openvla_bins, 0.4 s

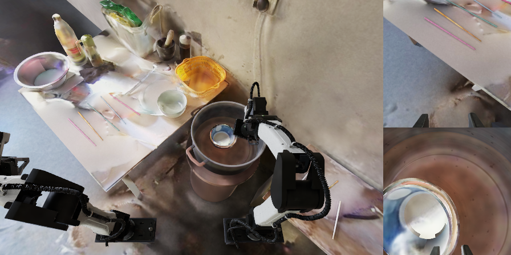R 203 21 918, -14 13 98, 96 26 11, 19. L -523 100 660, 4 -23 97, 100 9 -2, 34. Camera 877, 2 -52 -86

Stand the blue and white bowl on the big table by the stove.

125 131 135 128 128 128 50 128 128 128 128 128 128 93
